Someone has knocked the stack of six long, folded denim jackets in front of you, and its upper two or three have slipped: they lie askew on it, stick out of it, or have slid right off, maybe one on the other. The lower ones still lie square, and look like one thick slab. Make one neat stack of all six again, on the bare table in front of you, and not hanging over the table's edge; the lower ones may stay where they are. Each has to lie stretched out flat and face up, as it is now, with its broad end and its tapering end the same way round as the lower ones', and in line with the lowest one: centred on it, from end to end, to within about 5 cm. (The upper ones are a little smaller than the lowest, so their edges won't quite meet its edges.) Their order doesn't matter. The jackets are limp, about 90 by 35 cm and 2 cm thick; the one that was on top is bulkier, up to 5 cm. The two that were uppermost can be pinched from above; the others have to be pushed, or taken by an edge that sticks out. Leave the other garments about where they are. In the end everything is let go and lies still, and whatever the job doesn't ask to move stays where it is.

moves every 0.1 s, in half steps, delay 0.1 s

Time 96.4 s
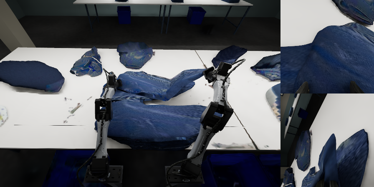C549 R621643430500543590552577464009 L448702460510550586593464510057

R498492496 L492502505502494500489
R502496496 L492504505502494502489
R502498498 L490508503500494502482
L494512503500496502487
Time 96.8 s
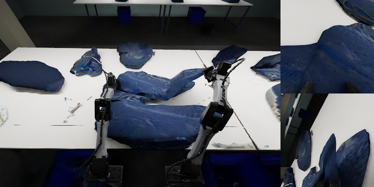C549 R620641430500542591552577464009 L447703461509549587592462512046

L498514500500496504480
L504514502501500506486
L508516499498500504479
L510516499496502504486
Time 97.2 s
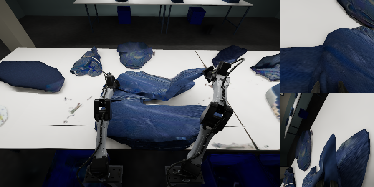C549 R620642430500542591552577464009 L444703461506548588591462514023

L516518499496502504480
L518514498496504502487
L518512498496504502491
L518512498498506502491
